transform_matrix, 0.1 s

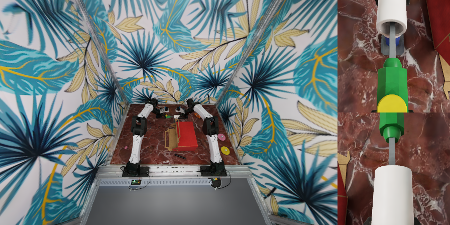R 478 -60 92, -2 70 -71, 100 -2 -5, 33. L 477 84 96, -1 -71 -71, -100 -1 2, 26. Camera -105 62 890, 63 -2 -78, -1 -100 2
right matrix: 0.046 0.999 -0.022 0.478 0.711 -0.017 0.703 -0.060 0.702 -0.048 -0.710 0.092; gripper: 0.033
left matrix: 0.016 -1.000 -0.008 0.477 -0.709 -0.006 -0.705 0.084 0.705 0.017 -0.709 0.096; gripper: 0.026

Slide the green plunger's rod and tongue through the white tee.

right matrix: 0.045 0.999 -0.020 0.478 0.711 -0.018 0.703 -0.060 0.702 -0.047 -0.711 0.092; gripper: 0.000
left matrix: 0.006 -1.000 -0.008 0.478 -0.703 0.002 -0.711 0.074 0.711 0.010 -0.703 0.096; gripper: 0.000
